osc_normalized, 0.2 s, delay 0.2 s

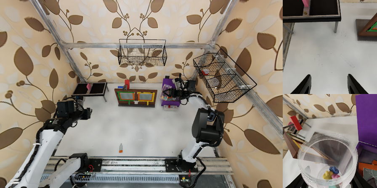R 472 -253 179, 53 73 -44, 46 -68 -57, 64. L 288 318 199, 70 0 -72, -1 -100 0, 59. Camera -55 -54 801, 63 0 -78, 0 -100 0

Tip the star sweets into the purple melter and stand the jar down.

[0.075, -0.033, -0.013, 0.018, 0.037, -0.005, -0.20, 0.000, 0.000, 0.000, 0.000, 0.000, 0.000, -0.22]
